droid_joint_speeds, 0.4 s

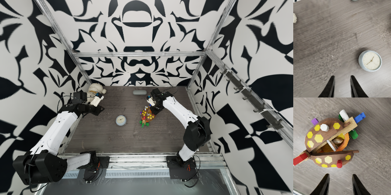R joints 27 99 87 -65 -2 -9, 326 -131 148, 18 14 -97, 60 -80 0, 37. L joints 4 74 66 -47 16 25, 328 282 194, 53 -24 -82, -42 -91 0, 24. Camera -54 -57 801, 63 -1 -78, -1 -100 1

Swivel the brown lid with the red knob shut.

[-0.01, -0.01, -0.07, 0.06, -0.02, -0.10, 0.58, 0.00, 0.00, 0.00, 0.00, 0.00, 0.00, 0.74]
